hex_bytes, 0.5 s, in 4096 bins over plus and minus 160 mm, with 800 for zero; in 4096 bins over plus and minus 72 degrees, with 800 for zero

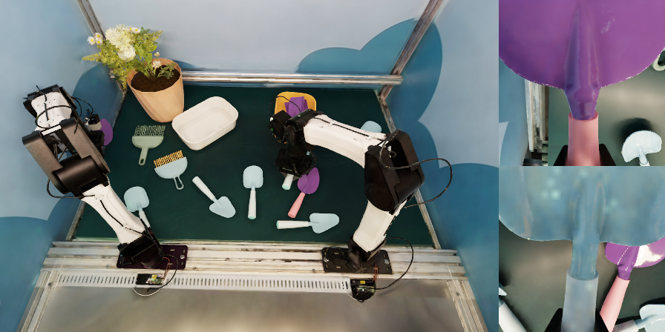R 148 740 437, 1 100 -4, 94 -2 -33, 22. L -483 707 482, 0 100 -1, 99 0 12, 22. Camera 820, 1 84 54, 100 -2 0

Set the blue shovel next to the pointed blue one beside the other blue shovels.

7E47F97F88037F97E2E467FA8217EE800801808E5E
